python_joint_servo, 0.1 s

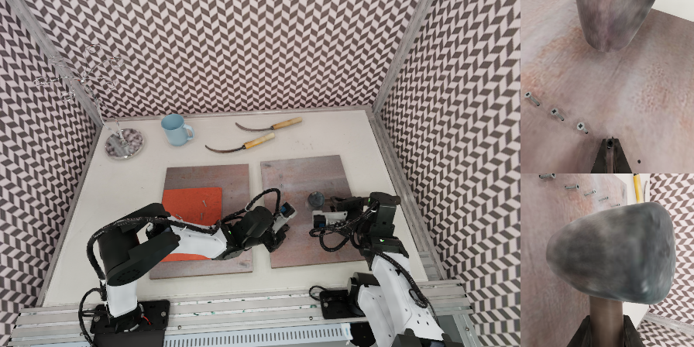R joints -11 44 14 -7 -27 -96, 262 -277 109, 78 31 -54, 57 0 82, 24. L joints -64 113 52 25 0 -3, 219 -131 40, 36 -72 -60, -88 -48 5, 5. Camera -97 -43 847, 54 -2 -84, -5 -100 -1
right.servo_j([-0.190, 0.760, 0.252, -0.124, -0.473, -1.677])
right.gripper.move(0.024)
left.servo_j([-1.111, 1.975, 0.906, 0.440, -0.004, -0.051])
left.gripper.move(0.005)

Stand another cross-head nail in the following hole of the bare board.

right.gripper.move(0.000)
left.gripper.move(0.018)
